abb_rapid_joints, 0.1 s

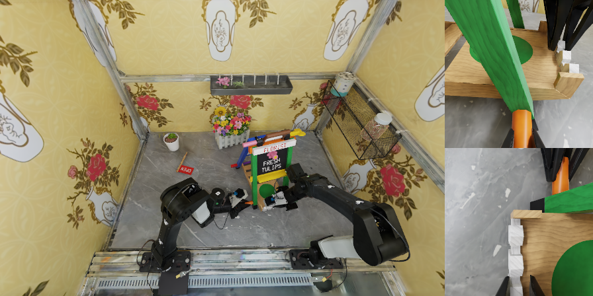R joints 15 78 44 -45 -26 -90, 210 -168 75, 3 47 -88, 95 26 17, 18. L joints -47 117 28 70 30 6, 228 -46 45, 22 -93 -30, -97 -25 7, 16. Camera -140 64 889, 65 0 -76, -1 -100 -1
T_ROB_R: MoveAbsJ [14.6,78.3,43.7,-44.6,-25.8,-89.9], vmax, fine, tool0;
T_ROB_R: g_MoveTo 18.2;
T_ROB_L: MoveAbsJ [-47.0,117.3,28.3,69.5,30.5,5.6], vmax, fine, tool0;
T_ROB_L: g_MoveTo 16.0;

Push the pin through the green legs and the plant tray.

T_ROB_R: MoveAbsJ [14.6,78.8,43.0,-43.6,-25.9,-89.5], vmax, fine, tool0;
T_ROB_R: g_MoveTo 13.0;
T_ROB_L: MoveAbsJ [-46.8,117.1,28.3,69.0,30.3,5.6], vmax, fine, tool0;
T_ROB_L: g_MoveTo 14.4;
